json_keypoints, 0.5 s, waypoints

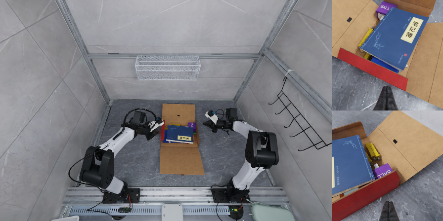R 417 -212 105, 40 75 -53, 87 -49 -4, 0. L 332 108 132, 28 -68 -68, -92 -38 0, 0. Camera -114 64 889, 64 -1 -77, 0 -100 1
{"right": {"points": [368.9, -301.9, 168.5, 407.9, -207.2, 105.2, 425.3, -217.0, 104.5]}, "left": {"points": [299.0, 189.7, 213.5, 323.3, 104.4, 132.0, 341.7, 112.1, 131.9]}}

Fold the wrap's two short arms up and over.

{"right": {"points": [325.2, -292.7, 178.9, 363.2, -205.9, 104.6, 380.3, -216.3, 104.0]}, "left": {"points": [337.5, 193.7, 201.2, 351.2, 105.4, 120.4, 370.5, 110.9, 120.2]}}
